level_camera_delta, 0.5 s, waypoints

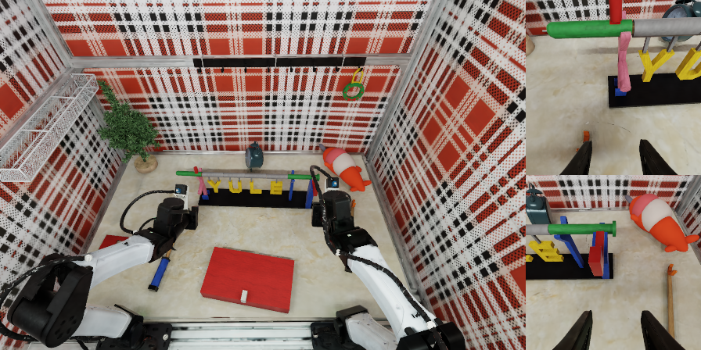R 200 694 458, 4 58 82, 100 0 -4, 44. L -256 768 496, 6 55 83, 100 2 -9, 45. Camera 882, 0 76 65, 100 0 0

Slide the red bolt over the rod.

R485477514505499501501 L514487525509496497501
